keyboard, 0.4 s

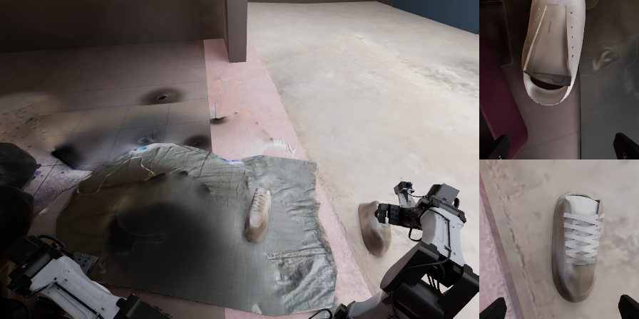R 546 693 375, 10 87 49, 98 1 -21, 95. L -461 666 150, -32 95 5, 18 1 98, 87. Camera 856, 0 72 69, 100 0 0

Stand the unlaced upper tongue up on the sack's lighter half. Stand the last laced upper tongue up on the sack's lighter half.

R> d16 f12 w4 e1 L> a26 f5 s12
